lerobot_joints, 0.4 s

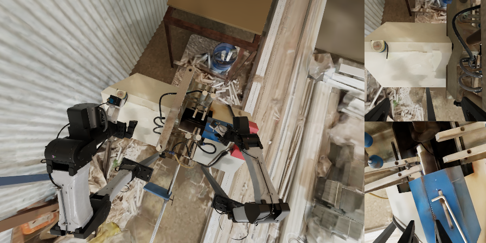R joints 23 120 98 -58 -20 -48, 387 -81 82, 2 39 -92, 96 -27 -9, 27. L joints 13 76 97 -83 6 10, 276 358 303, 48 1 -88, 3 -100 1, 95. Camera 287 102 834, 12 5 -99, 35 -94 0
{"right_j1.pos": 23.1, "right_j2.pos": 120.3, "right_j3.pos": 98.3, "right_j4.pos": -57.6, "right_j5.pos": -20.4, "right_j6.pos": -48.4, "right_grip.pos": 28, "left_j1.pos": 13.5, "left_j2.pos": 76.3, "left_j3.pos": 97.0, "left_j4.pos": -82.8, "left_j5.pos": 6.0, "left_j6.pos": 10.3, "left_grip.pos": 100}

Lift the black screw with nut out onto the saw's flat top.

{"right_j1.pos": 28.4, "right_j2.pos": 133.9, "right_j3.pos": 111.9, "right_j4.pos": -61.0, "right_j5.pos": -22.6, "right_j6.pos": -56.6, "right_grip.pos": 25, "left_j1.pos": 13.5, "left_j2.pos": 76.3, "left_j3.pos": 97.0, "left_j4.pos": -82.8, "left_j5.pos": 6.0, "left_j6.pos": 10.3, "left_grip.pos": 100}
